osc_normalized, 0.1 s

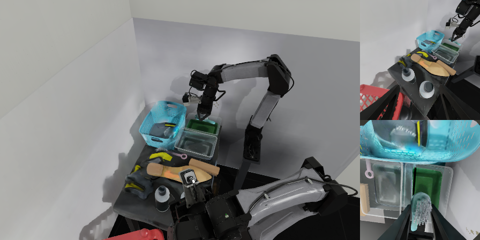R 273 -267 103, 18 7 -98, 8 -100 -5, 39. L 231 213 227, 57 -69 -45, -76 -64 1, 79. Camera 156 517 821, 20 -70 -69, -96 -28 0

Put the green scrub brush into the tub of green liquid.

[-0.003, 0.001, -0.067, -0.007, -0.001, 0.001, 1.00, 0.000, 0.000, 0.000, 0.000, 0.000, 0.000, -0.73]
